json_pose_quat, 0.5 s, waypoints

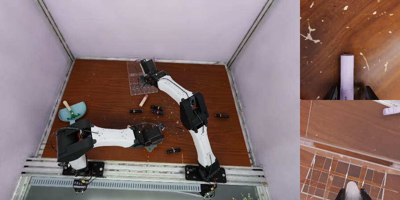R 512 20 92, 58 28 -77, 44 -90 0, 19. L 155 -29 17, 29 -26 -92, -68 -73 -1, 37. Camera -107 -17 898, 51 0 -86, 4 -100 2
{"right": {"position": [0.512, 0.020, 0.092], "rotation": [0.077, -0.916, -0.211, -0.332], "gripper": 0.019}, "left": {"position": [0.155, -0.029, 0.017], "rotation": [0.067, 0.911, -0.361, 0.186], "gripper": 0.037}}

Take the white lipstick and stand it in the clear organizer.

{"right": {"position": [0.513, 0.020, 0.073], "rotation": [0.083, -0.916, -0.212, -0.329], "gripper": 0.015}, "left": {"position": [0.157, -0.026, 0.012], "rotation": [0.069, 0.910, -0.364, 0.185], "gripper": 0.038}}
